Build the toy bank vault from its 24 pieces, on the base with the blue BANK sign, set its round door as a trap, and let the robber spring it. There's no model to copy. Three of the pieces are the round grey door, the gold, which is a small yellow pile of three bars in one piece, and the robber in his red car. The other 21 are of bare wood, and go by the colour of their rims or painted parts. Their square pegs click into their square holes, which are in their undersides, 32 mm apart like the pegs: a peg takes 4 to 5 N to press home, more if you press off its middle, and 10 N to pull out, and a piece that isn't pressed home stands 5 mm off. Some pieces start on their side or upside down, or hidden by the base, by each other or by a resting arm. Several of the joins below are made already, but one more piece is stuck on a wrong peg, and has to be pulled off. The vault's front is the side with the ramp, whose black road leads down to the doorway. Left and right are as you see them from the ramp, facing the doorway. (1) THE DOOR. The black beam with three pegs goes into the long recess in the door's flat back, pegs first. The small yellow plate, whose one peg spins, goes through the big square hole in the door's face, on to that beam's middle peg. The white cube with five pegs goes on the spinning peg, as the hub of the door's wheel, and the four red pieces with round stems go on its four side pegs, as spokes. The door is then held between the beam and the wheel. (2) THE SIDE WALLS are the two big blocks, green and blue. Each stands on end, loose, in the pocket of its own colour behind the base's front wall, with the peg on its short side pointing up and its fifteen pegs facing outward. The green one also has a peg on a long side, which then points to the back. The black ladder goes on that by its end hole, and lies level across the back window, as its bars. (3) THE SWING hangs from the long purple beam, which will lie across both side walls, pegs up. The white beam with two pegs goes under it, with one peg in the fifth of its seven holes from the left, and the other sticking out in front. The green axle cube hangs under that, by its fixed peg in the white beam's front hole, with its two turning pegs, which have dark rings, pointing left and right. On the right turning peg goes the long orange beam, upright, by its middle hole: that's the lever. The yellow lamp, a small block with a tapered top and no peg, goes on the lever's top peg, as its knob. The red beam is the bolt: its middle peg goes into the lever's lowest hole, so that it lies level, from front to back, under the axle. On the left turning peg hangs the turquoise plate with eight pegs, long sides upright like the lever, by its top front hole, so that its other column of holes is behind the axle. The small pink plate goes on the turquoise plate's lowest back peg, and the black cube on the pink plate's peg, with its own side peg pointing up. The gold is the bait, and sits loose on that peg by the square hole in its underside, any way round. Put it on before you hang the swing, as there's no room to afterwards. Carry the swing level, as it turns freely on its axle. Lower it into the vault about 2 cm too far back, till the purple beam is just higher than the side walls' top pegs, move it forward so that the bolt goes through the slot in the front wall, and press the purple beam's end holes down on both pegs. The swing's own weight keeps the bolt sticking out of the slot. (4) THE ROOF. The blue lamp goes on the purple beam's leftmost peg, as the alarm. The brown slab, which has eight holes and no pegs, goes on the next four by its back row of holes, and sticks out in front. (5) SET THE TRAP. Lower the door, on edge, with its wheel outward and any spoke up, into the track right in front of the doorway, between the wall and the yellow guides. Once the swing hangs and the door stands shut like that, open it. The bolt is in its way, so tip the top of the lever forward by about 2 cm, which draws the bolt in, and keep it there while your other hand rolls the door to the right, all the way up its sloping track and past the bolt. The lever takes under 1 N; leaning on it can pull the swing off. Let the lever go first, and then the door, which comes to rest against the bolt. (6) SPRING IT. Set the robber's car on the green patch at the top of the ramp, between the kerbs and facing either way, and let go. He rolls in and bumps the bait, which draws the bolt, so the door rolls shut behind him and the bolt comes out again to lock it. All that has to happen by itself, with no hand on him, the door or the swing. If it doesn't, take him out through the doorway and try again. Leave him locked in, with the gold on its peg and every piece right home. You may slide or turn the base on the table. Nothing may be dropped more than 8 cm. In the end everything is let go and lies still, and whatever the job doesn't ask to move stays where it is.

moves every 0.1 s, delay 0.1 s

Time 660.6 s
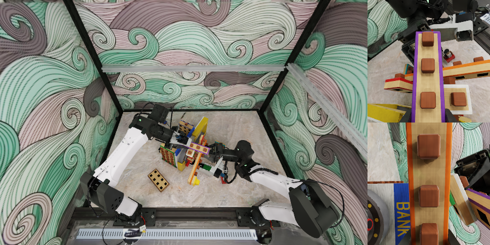C550 R519658336401499514502400501031 L506646337581558493465540415031

R501504501 L477517502497494511490
R501504501 L480516502498495510490
R501504501 L481515502498495510490
R501504501 L481515502498495510490
R501504501 L481515503498495510490
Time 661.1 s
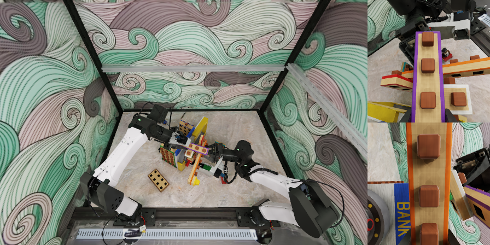C550 R519658336401499514502400502031 L505647337581558493465537414031

R501503501 L481515503499495510490
R500502501 L481515503499495510490
L481514503499495510490
L481514503499495510490
L481514503499495510490
L481514504499495510490
L482514504499495509490
L484513503499496509490
